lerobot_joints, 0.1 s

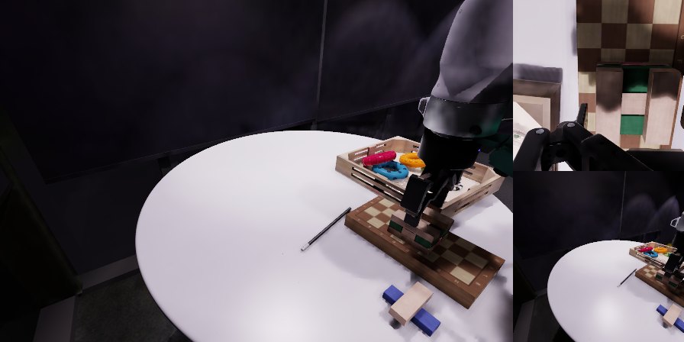R joints 19 -2 -2 -145 -3 142 16, 438 130 78, 0 -1 -100, -10 99 -1, 88. Camera 257 557 387, 78 -38 -49, -46 -89 -4
{"j1.pos": 18.6, "j2.pos": -1.9, "j3.pos": -2.1, "j4.pos": -144.8, "j5.pos": -3.1, "j6.pos": 141.8, "j7.pos": 15.6, "grip.pos": 100}

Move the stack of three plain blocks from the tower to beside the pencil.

{"j1.pos": 18.6, "j2.pos": -1.9, "j3.pos": -2.0, "j4.pos": -144.9, "j5.pos": -2.8, "j6.pos": 142.0, "j7.pos": 15.3, "grip.pos": 100}
